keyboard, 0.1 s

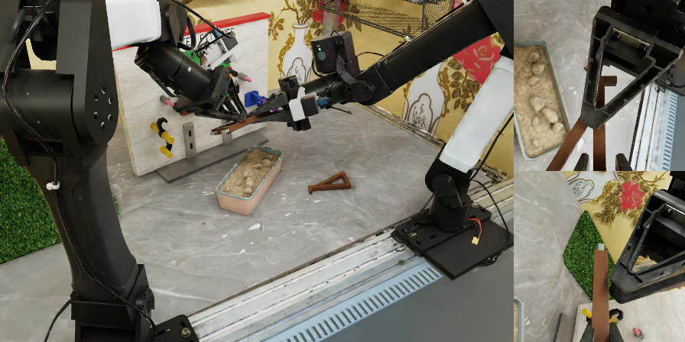R -5 342 677, -92 20 -34, -31 -90 31, 11. L -37 322 651, 67 70 26, 67 -42 -62, 20. Camera 545, 0 56 83, 100 0 0

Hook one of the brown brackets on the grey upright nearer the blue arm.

R> a1 f3 w3 k2 e3 l2 x11 L> a7 r7 s3 x1
